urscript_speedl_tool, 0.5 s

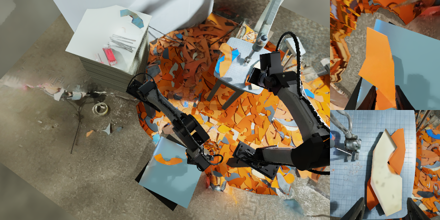R 418 838 393, 19 87 46, 92 1 -39, 61. L 172 1273 74, 12 99 -4, -13 -3 -99, 29. Camera 1420, 0 96 28, 100 0 0

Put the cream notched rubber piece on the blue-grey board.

speedl(in_tool([0.010, -0.003, 0.006, -0.03, 0.00, 0.03]), a=5) # right
rq_move(87) # right
speedl(in_tool([-0.001, 0.020, 0.017, 0.01, 0.00, 0.00]), a=5) # left
rq_move(255) # left
